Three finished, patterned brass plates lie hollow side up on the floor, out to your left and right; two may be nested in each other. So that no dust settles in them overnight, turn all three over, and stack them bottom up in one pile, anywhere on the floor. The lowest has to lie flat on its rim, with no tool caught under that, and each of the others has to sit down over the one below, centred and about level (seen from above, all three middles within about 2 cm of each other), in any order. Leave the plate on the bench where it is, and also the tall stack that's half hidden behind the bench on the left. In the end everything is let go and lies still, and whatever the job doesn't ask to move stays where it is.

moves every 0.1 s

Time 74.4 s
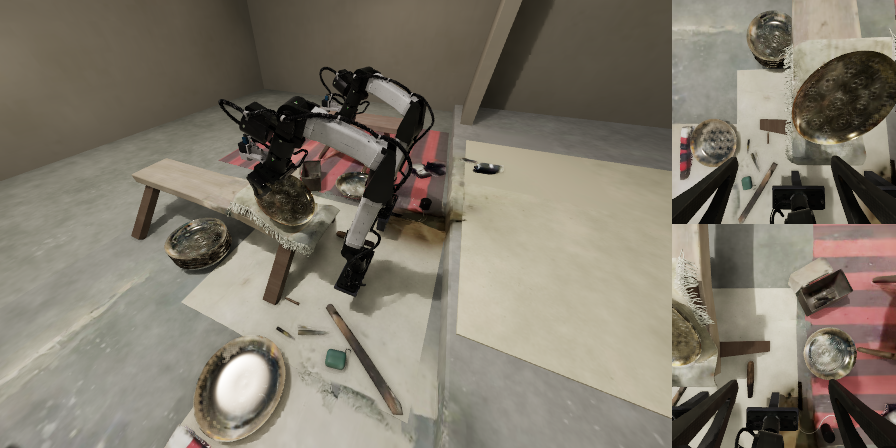C543 R501597505458589518540500592094 L451594393456588519542502591094

R505508510497503499495 L493510495498497498495
R510515519493506498495 L486520489495495495495
R515523528490508497491 L479529484493492493490
R516527530488508497494 L474533480491490493493
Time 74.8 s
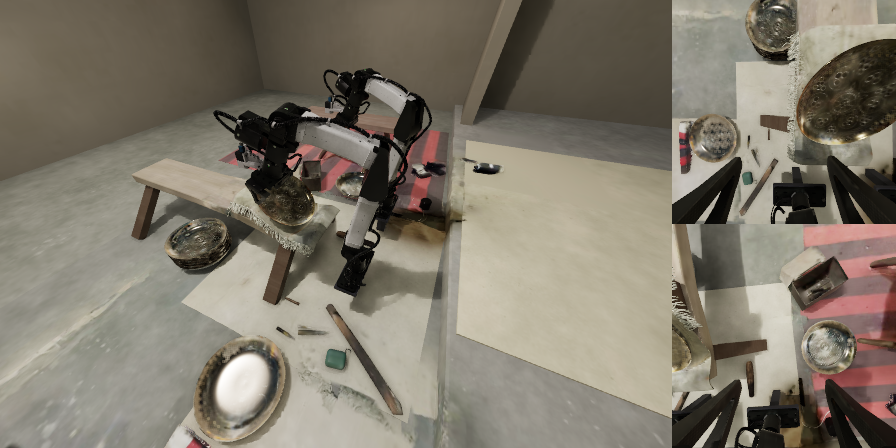C543 R505601512462591517549504587086 L448601391462591514539503592085

R512523522489504499500 L477526480492490495500
R512522520490504501492 L478525478492490496491
R513522520490504502492 L477525476491490497491
R515525524489505502495 L476530473490489496495
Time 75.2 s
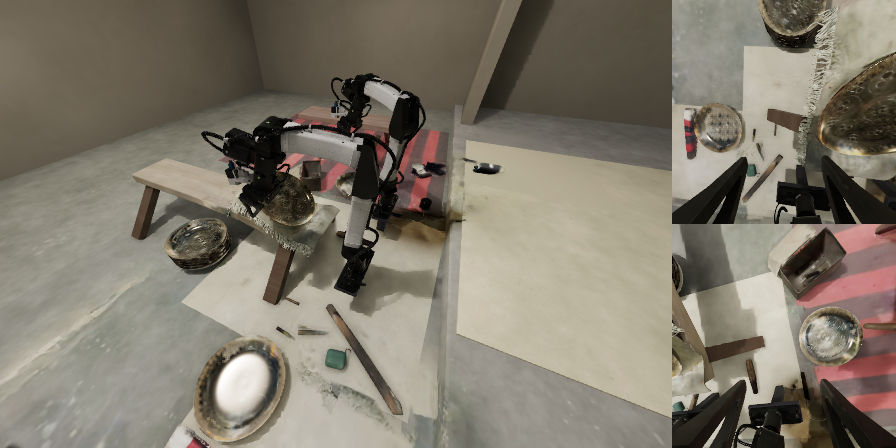C543 R511609521466593512558511581077 L442610386468595503532508595075

R508518518492502502500 L481522479492491497500
R508519517492502503492 L481523478492491497490
R511520518491503503492 L481524476492490497490
R516525523490505504500 L480531472491489496495
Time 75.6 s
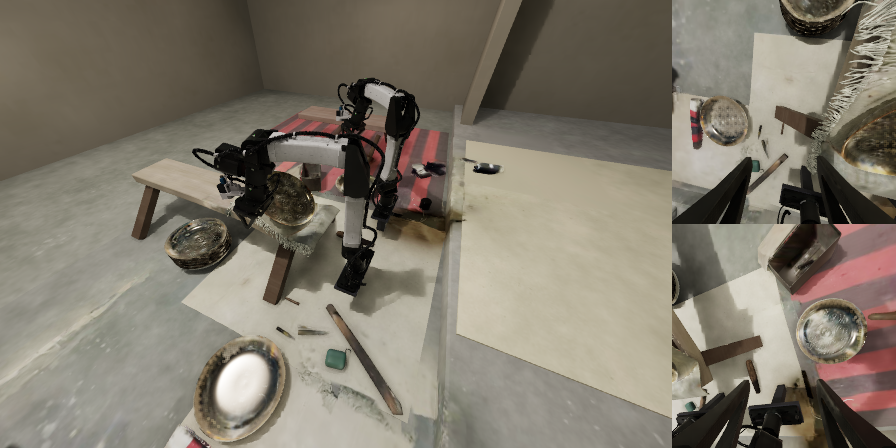C543 R516615528466594507564517575069 L437619380473596494525513596065

R513522518491504503500 L484526477492491496500
R512523515492503504493 L485526477492491497491
R512523515492503505493 L484526475492491497491
R516528519490504505500 L483532471491489496495
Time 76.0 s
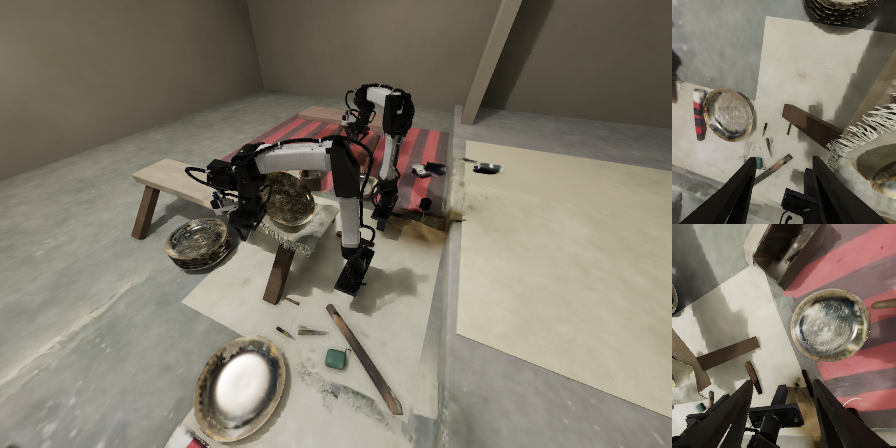C543 R522622535466594502569524568062 L432627374478597486518518597057

R513523516491503504500 L487527475492491496500
R512524513492503504492 L488527476491491496490
R513525512492503505492 L488527475491491497490
R517530514491505506495 L487533471490490496495
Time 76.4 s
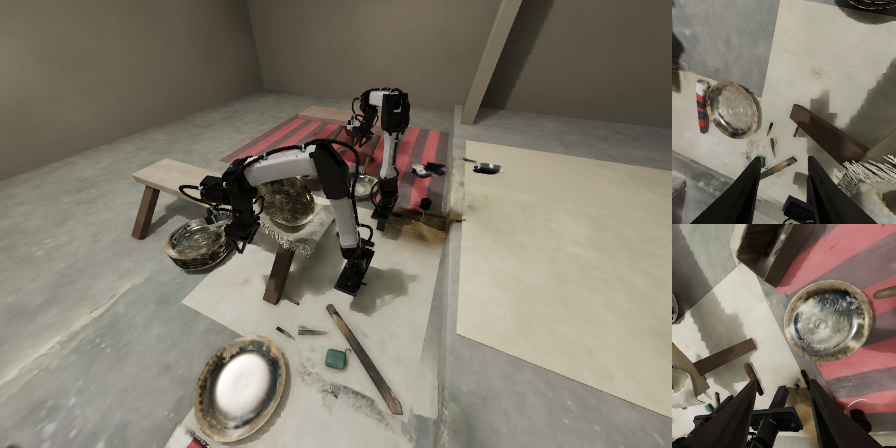C543 R528630541465594498573529562055 L428637368484596478512524596047

R514525512491504505500 L491528474492492496500
R514526510492504505492 L492528474491492496492
R514526510492504506492 L492529473491492496492
R518530512491505507500 L491535470490490495495
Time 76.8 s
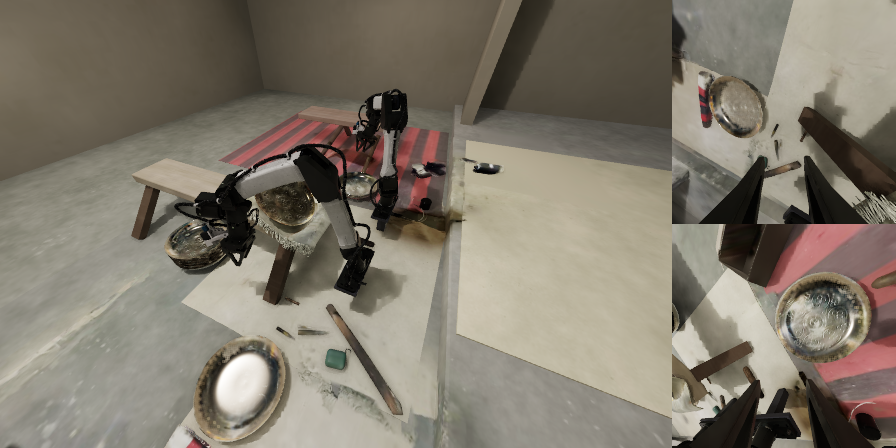C543 R535639547463593495577534554047 L425646362490595471506530595040

R515526508492504506500 L495530474491492496500
R515526507492504506500 L496529474491492496500
R515525507493505507500 L497528473490491497500
R519530509492506507500 L495534469489490496500
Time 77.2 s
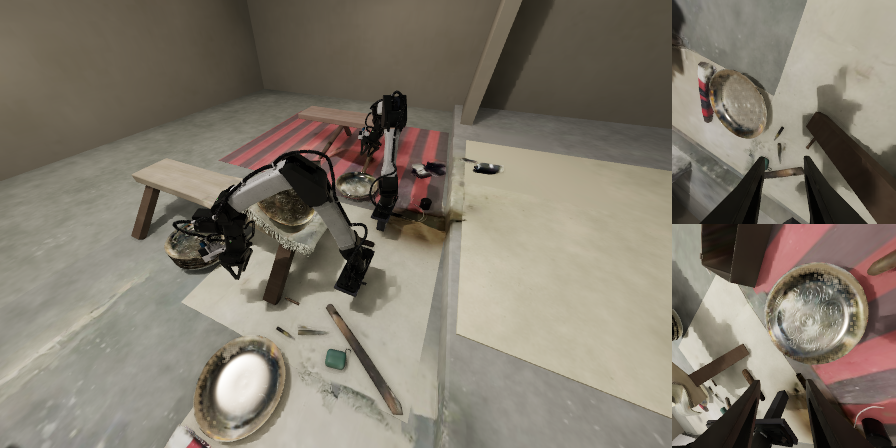C543 R541647552460591492580539546047 L423656356495593464501536593039

R516524506493506506500 L498529473490491496500
R517523506493506507500 L499529472490492496500
R518522506494506507500 L499528471489492497500
R523527508493507508500 L499534468488491496500
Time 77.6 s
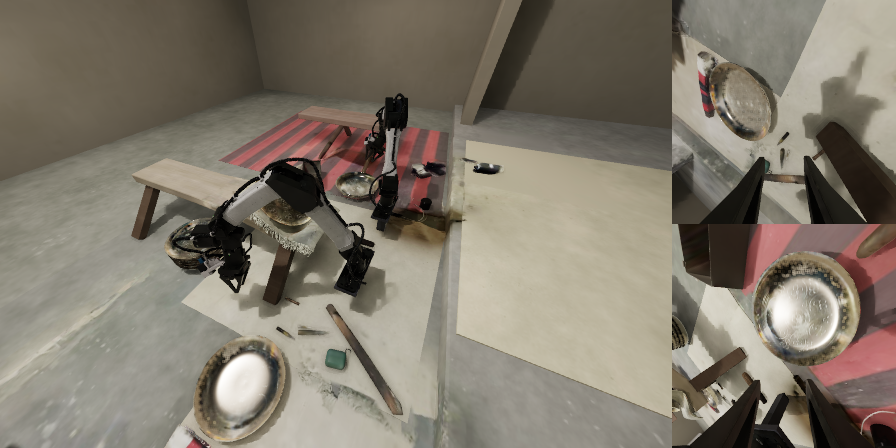C543 R549656554457590489582544536047 L422666349501590457496543590039

R518520507495506507500 L501528473490492496500
R518518508496506507500 L502527474490493497500
R518517510497506507500 L501525473490493499500
R523523511496508508500 L501530470490493498500
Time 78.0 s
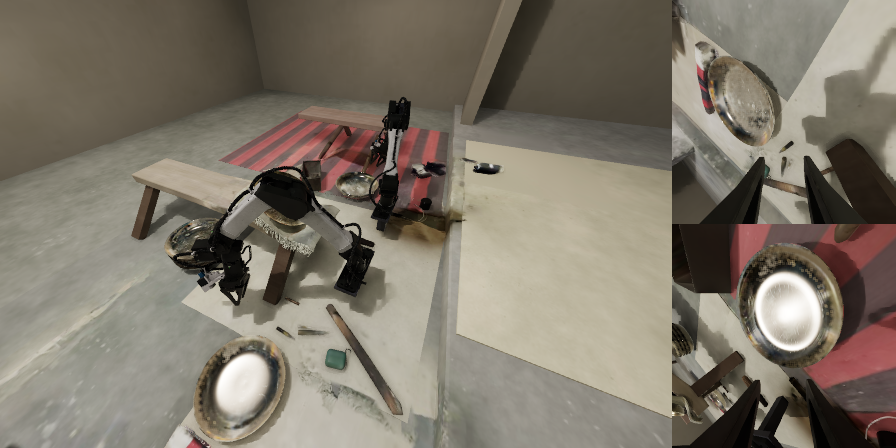C543 R557664557453588489583548527047 L421675343505587452491549587039

R519519507496507507500 L504526474492494497500
R518521504497507507500 L506526476492495497500
R516522505498507508500 L505523477493496498500
R518528506497508508500 L506527476493496498500
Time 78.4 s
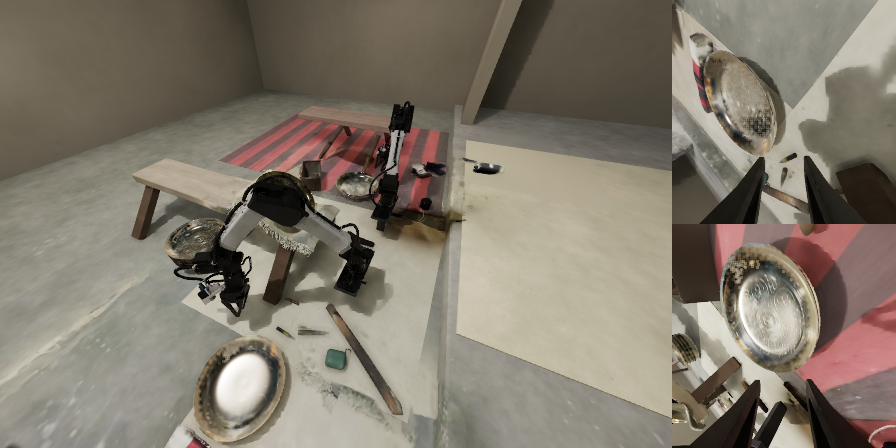C543 R565673558450586490584551518047 L421683338507585448487552584039

R515533504497508508500 L510529476494496496500
R511530502498506507500 L511527479495497496500
R504523502499505507500 L509521482495499496500
R499519501498504507500 L508516485496500497500
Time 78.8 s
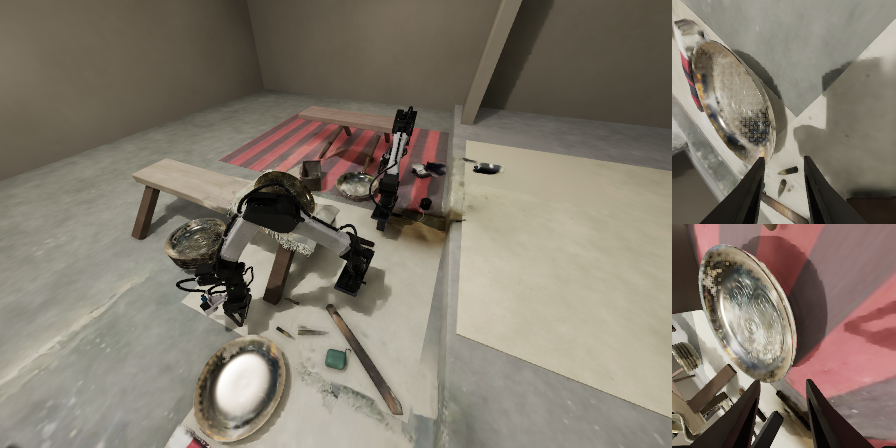C543 R570683559447585493584553512047 L422690333509584447484554583039

R495517498498503506500 L508511489496500496500
R493515496497503506500 L508508491496500496500
R492512495497503506500 L508505493497501495500
R490512492496503506500 L509505493497501495500
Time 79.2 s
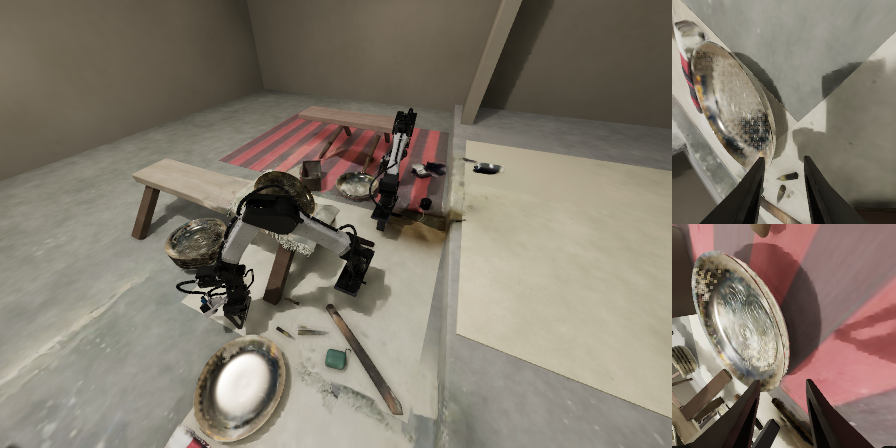C543 R570686561447585496584553513047 L422692332508584446483554582039

R489513490495503506500 L510505494497501494500
R489513489494502506500 L510505494497500494500
R488513490494502506500 L510504495498500495500
R489510490494502506500 L508502496499500496500
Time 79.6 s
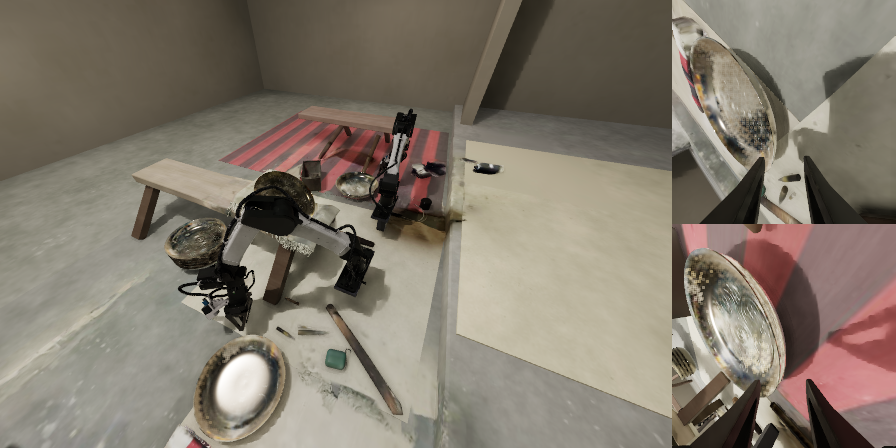C543 R570689561447585496584553512047 L423693331510583445485556581039

R490507490495502506500 L505499498
R490504490495502506500 L504499500
R490503489494502506500 L503499501
R490503489494502506500 L503500501
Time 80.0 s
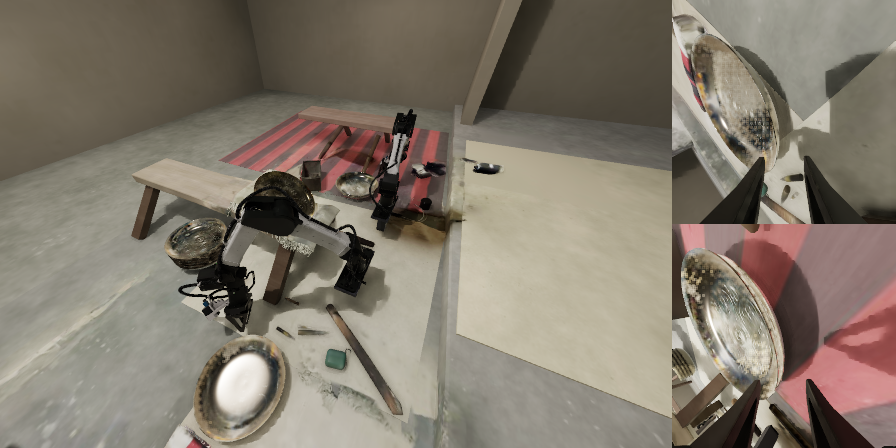C543 R570690561447585496584553512047 L424693330511582444486557581039

R490503489494502506500 L502500501
R491502489494501506500
R493501490495501505500
R495499492496501503500
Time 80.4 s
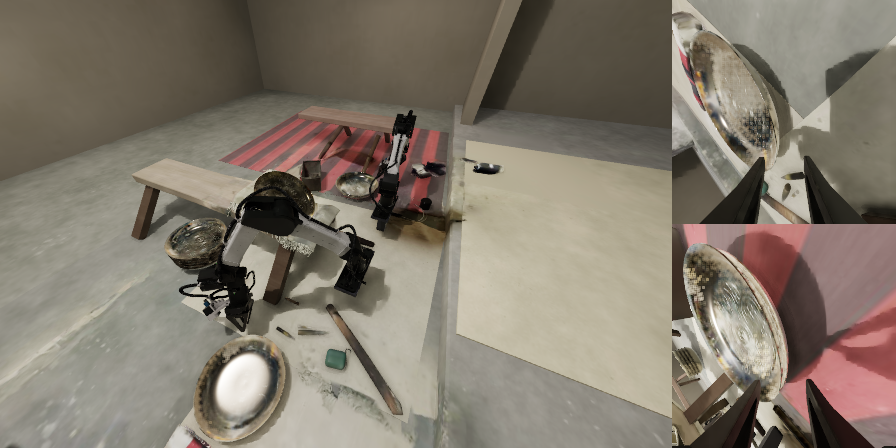C543 R568691559444582495582557509047 L425693330512582444487557581039

R497497494497500502500
R498498496
R500498498
hold
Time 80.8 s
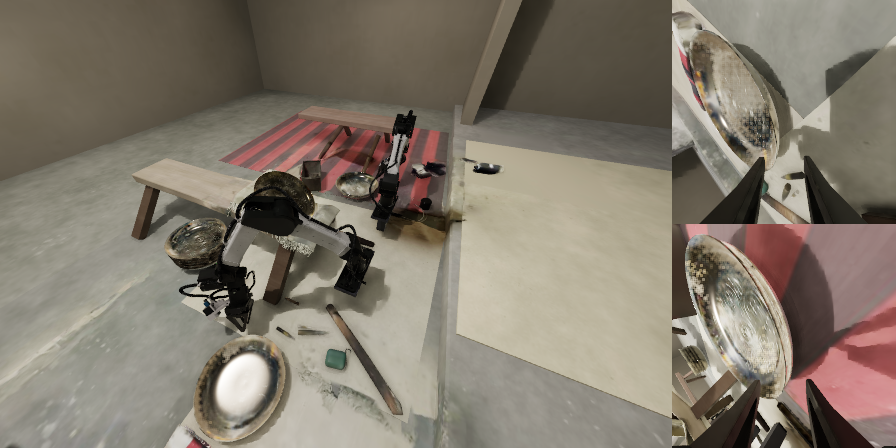C543 R567691558442581493581558507047 L425693330512582444487557581039

hold
R501500502
R501500503
R501500503
R502500503
R502500503
R502500503
R501500503
R501499502
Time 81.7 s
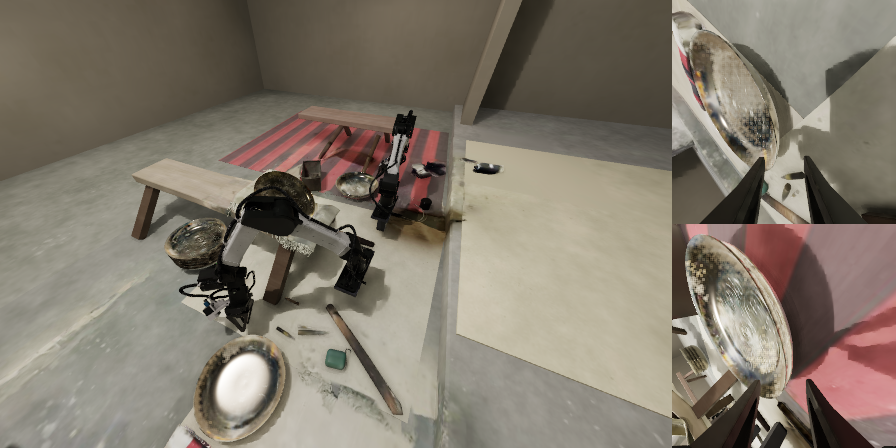C543 R567691558442581493581558507047 L425693330512582444487557581039

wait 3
R497509502 L503506492
R494518504 L506512483
R487526504 L506511484
R481530505 L504510489
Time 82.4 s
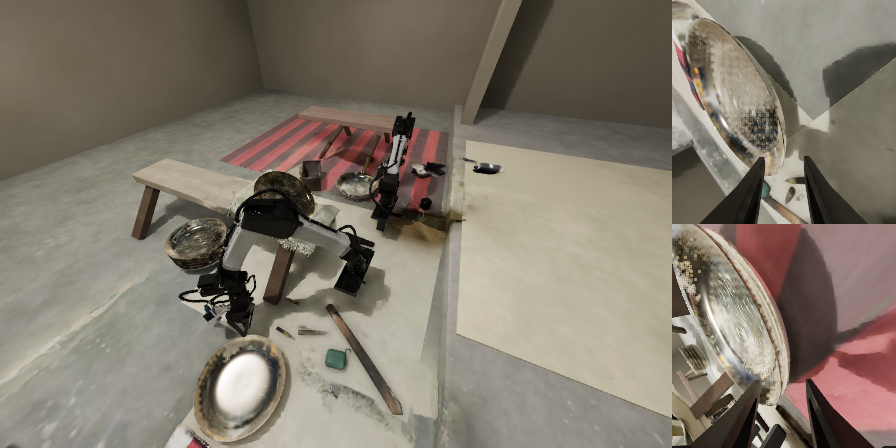C543 R566695557442581491581559507047 L427694326514582445486557581039

R478527505503501499500 L499507497
R477524503502502499500 L496505500
R483519501501503500500 L498514494
R489515501501503500500 L501522486
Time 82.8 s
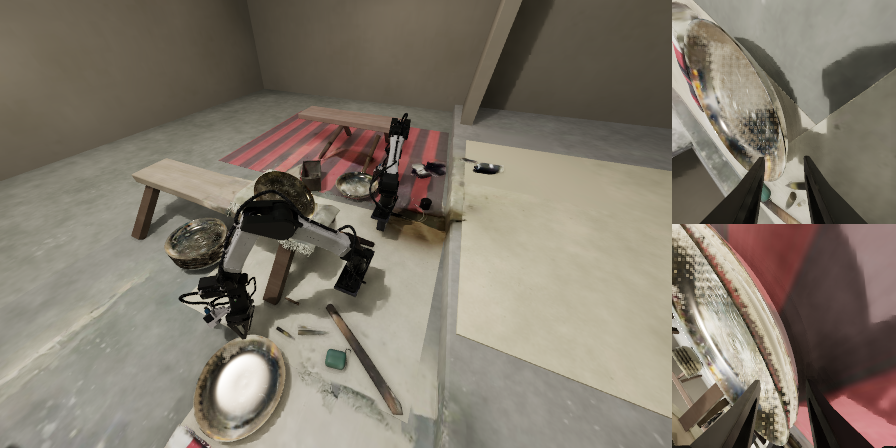C543 R560701558443582491581558509047 L426696325512582444487557581039

R495510501501503500460 L503525482
R497507500501503500460 L504522478
R498507499501503501473 L500513483
R499508498500502501487 L497507490
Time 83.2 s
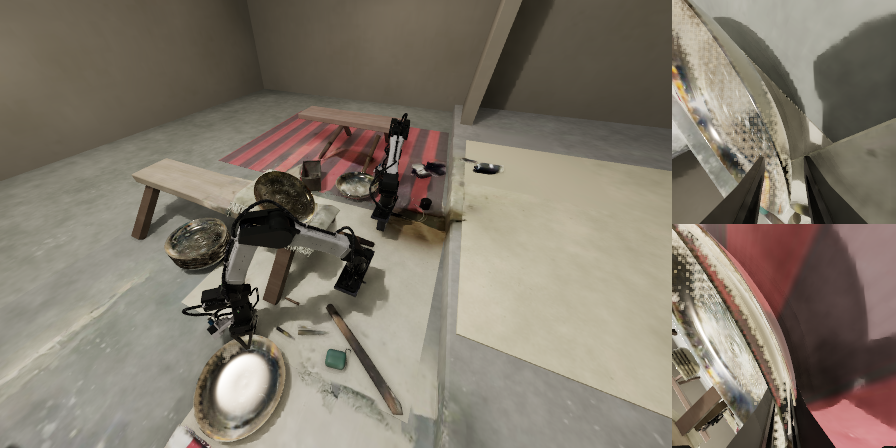C543 R560702559443582492581557510014 L429703320514582445487557581039

R499508498500502501487 L496504497500501502461
R500509499500503501487 L496503499500501502461
R499509499 L498504501500500501484
R499509498 L498502501
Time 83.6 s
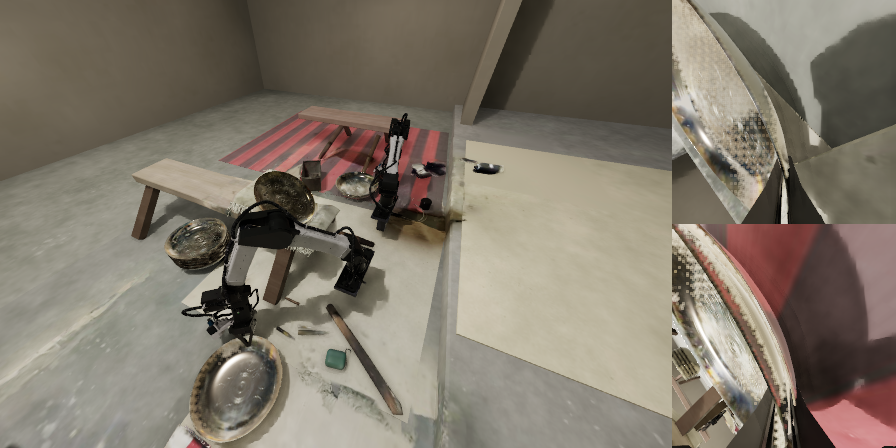C543 R560702559443582492581557510014 L428704320513583446487556582004

R498504499 L498502501
R498500499 L499503501
R499493499 L499503500
R498487499 L499503500
R498478499 L499494500
R498469498 L499485500
R498458498 L499469500
R498448498 L498454499
R498437499 L499435500
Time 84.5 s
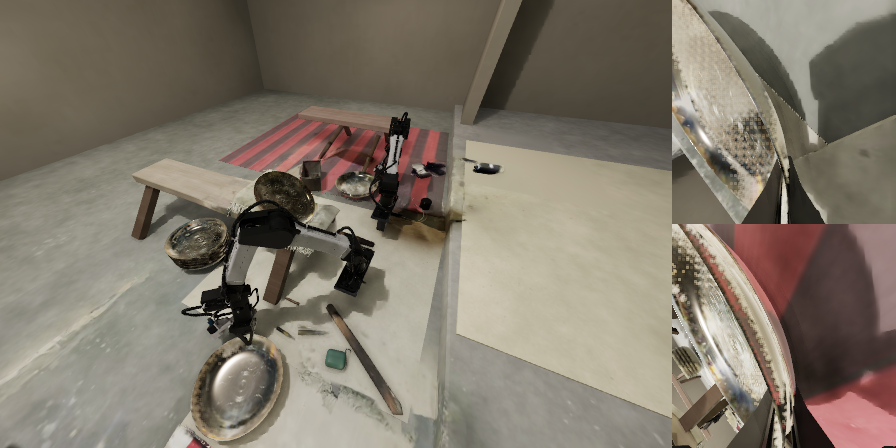C543 R560698558444582491582557510013 L429703321514585449487553584004

R498430500 L498416497496500501497
R498440500500503501490 L495420491492499502497
R497451500500503503490 L490431485488499504497
R496461500500503503490 L489447484487499505497
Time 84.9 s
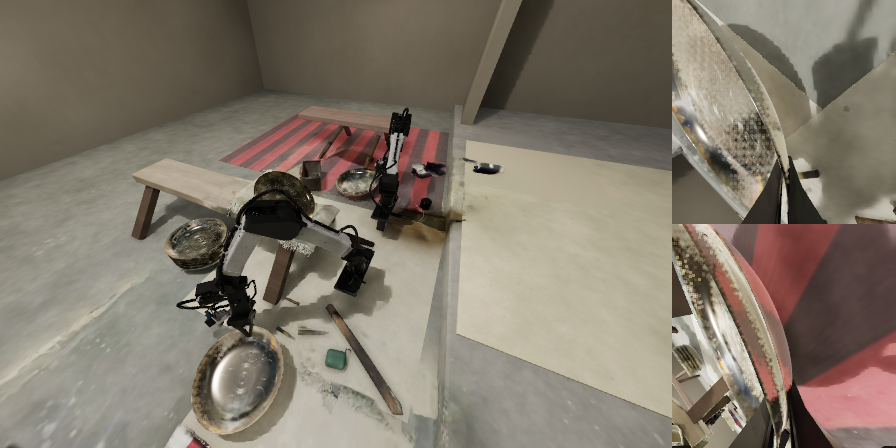C543 R561691558446583491583555510012 L431693324516587454489548587004

R495465501500503504490 L489455484487499504497
R495465501500503504490 L488456483487500505497
R495465501500503504490 L487456483487500506497
R495466501501503504490 L485456483487500506497
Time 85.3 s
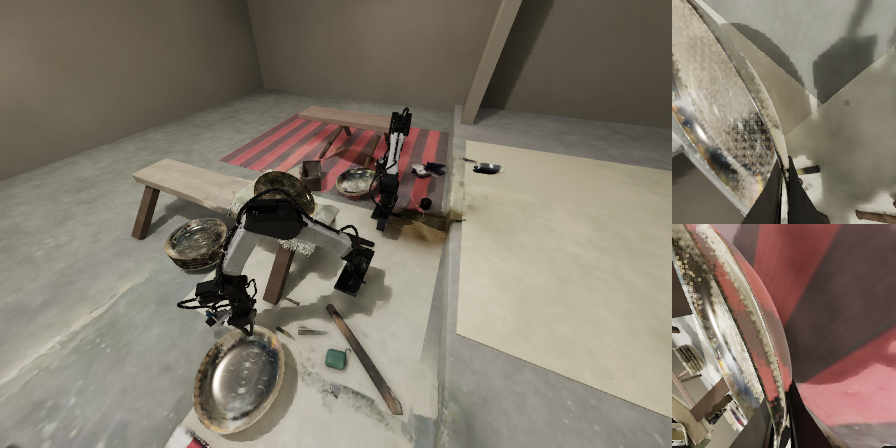C543 R561689558447584490583554509012 L431691324516587454489548587004

R496470502502503503490 L486460483487499506497
R493475503502503506490 L489469484488499504497
R489480502501503508490 L494480486490499502497
R486485501501502510490 L500491490493499500497
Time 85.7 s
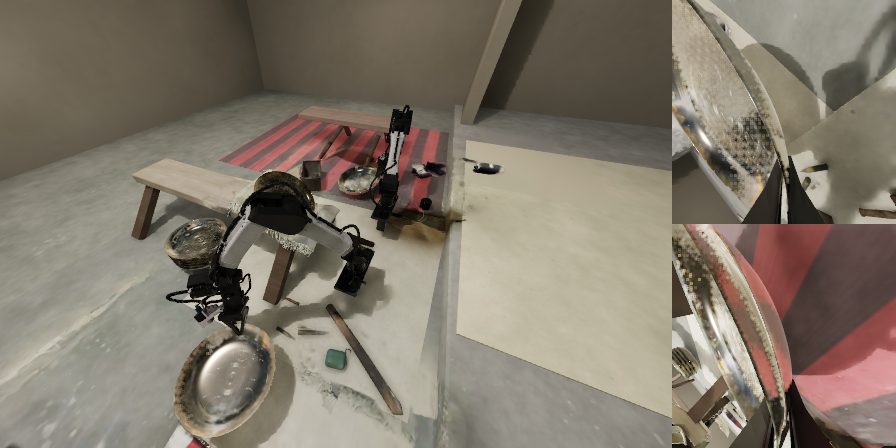C543 R563685558451587491586550509012 L427683321511584447487554583004

R486489500500502510490 L503498494496499499497
R486490502502502510490 L503500496
R487491504503502509490 L502501498
R489492505503501508490 L502502498
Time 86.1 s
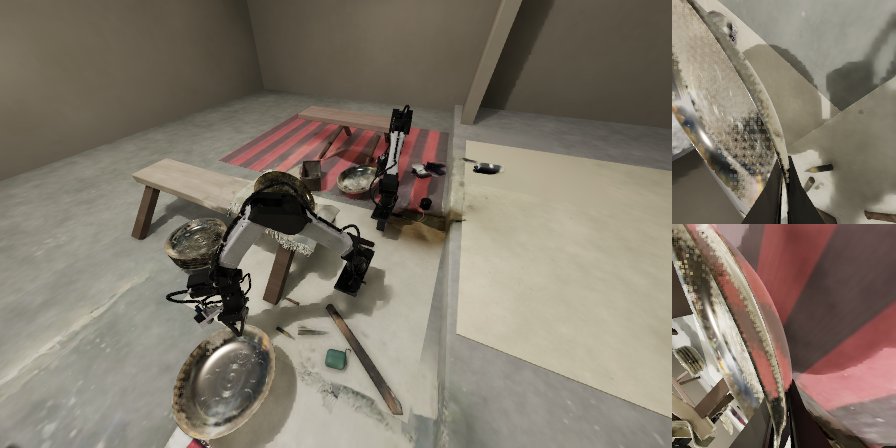C543 R562683558448585491585552508012 L427682320512583445487556582004

R491494504502501507490 L501502499
R492497503501501506490 L501502499
R493497502501501505490 L501502500
R493497502501501505490 L501502500
R493497502501501505490 L501502501
R493497503501501505490 L501502501
R493497502501501505490 L502502501
R493497502501501505490 L502502501
R493497502501501505490 L502502501
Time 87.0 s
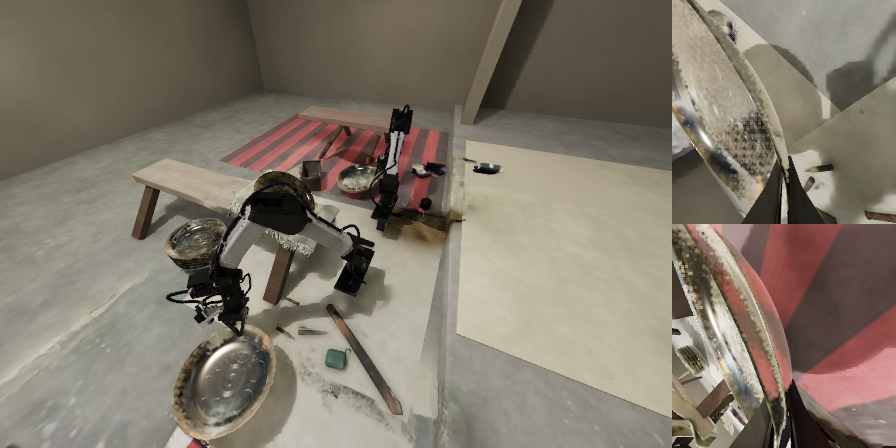C543 R562683558447585491584553508012 L428682320513583445487556582004

R493497503501501505490 L501502501
R493497503501501505490
R493497502501501505490
R493497502501501505490
R495484502502499502490 L497491504502498503497
R497472501502497500490 L493481509503497506497
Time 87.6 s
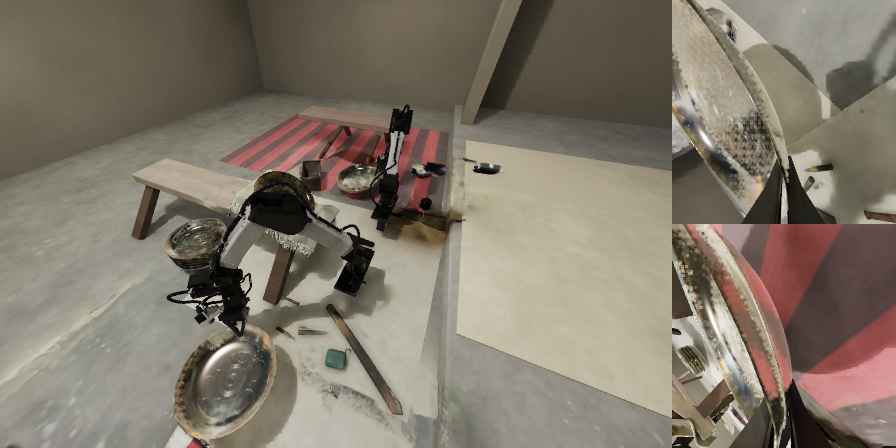C543 R562682557447584491584553508012 L428682320513583445486556581004

R501462498503494494490 L487474516506495510497
R505454498505491488490 L482467522509493514497
R509454497507488483490 L475465530513492518497
R512458495507486479490 L470465536516491521497
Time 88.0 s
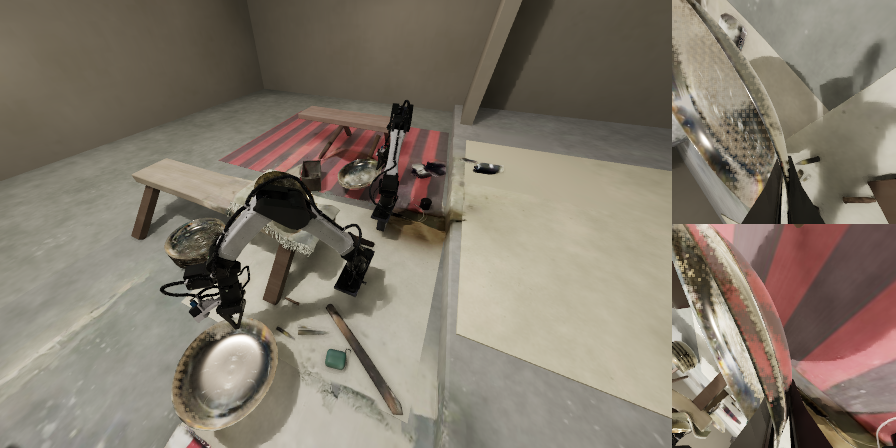C543 R563670556456590491588545516012 L425675324507586450473550582004

R516464493506485477490 L468465540518490522497
R520468493506485474490 L468465543519490523497
R524470494507485472490 L468465545520490522497
R527469497509485471490 L468464546521490522497
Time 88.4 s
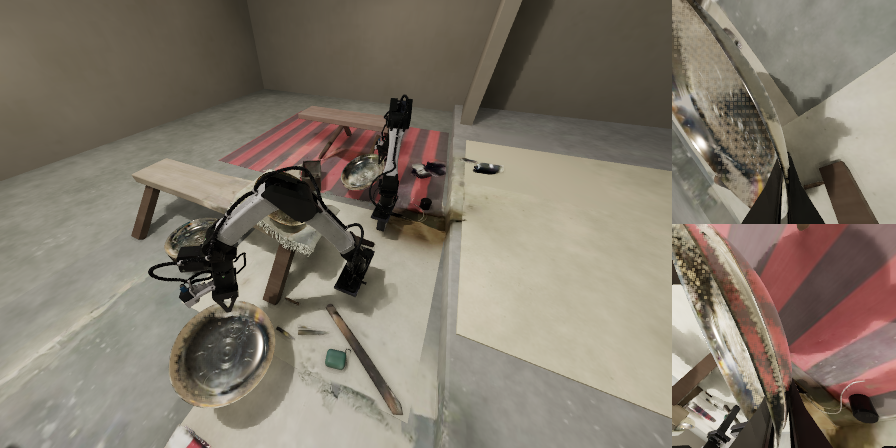C543 R565659554475596492591527531012 L418666334495592460455533583004

R528469500510485470490 L467461548522491522497
R530470501511485469490 L467459549523491523497
R531473504512486468490 L466456551524492523497
R533474506513486466490 L465453552524493523497
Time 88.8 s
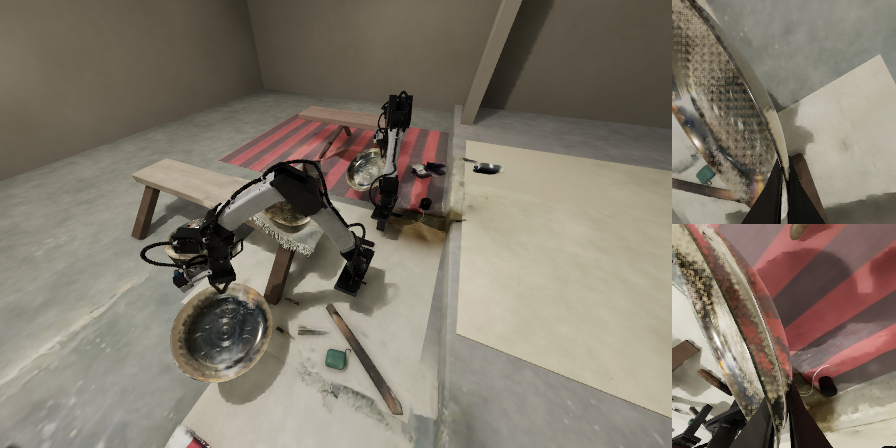C543 R568649552493600499588507546011 L411657344481594472440512579004

R534476510514488466490 L465453551524494522497
R535476516516490466490 L466453550523496522497
R535479521517493469490 L470458544521498519497
R537478527519494468490 L470457544521499519497
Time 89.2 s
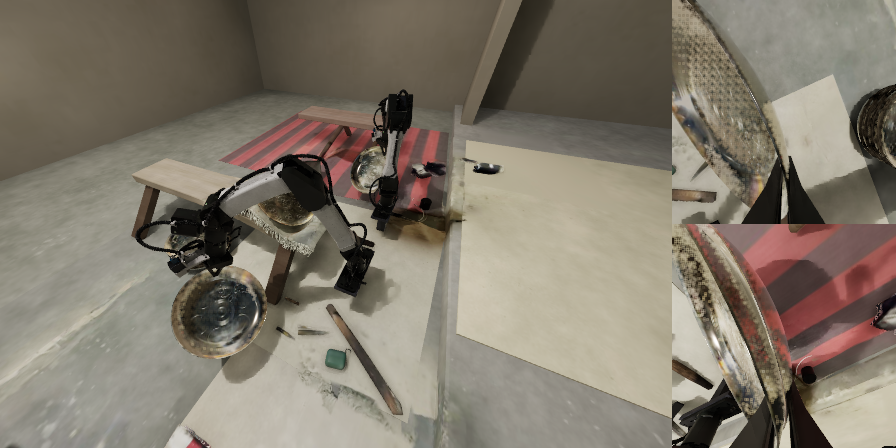C543 R569643548506600504582493557011 L406649354469593481432493573004

R538476533522495467490 L468453544521500520497
R538474538524495467490 L467451544520502520497
R538471542526496466490 L466446547520503522497
R539468544528497465490 L465442548521504523497
